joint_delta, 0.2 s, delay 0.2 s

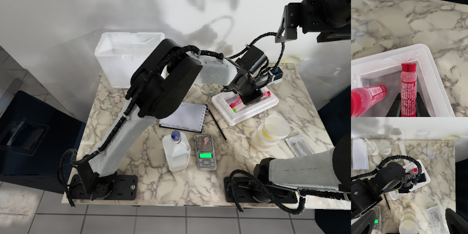R joints -12 78 99 -83 -6 -11, 282 -269 312, 47 1 -88, 2 -100 0, 94. L joints -53 140 106 -16 18 18, 328 -288 28, 13 -68 -73, -98 -21 2, 18. Camera -83 6 560, 52 2 -86, 2 -100 -1

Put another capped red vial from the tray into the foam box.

L504434488488509515487
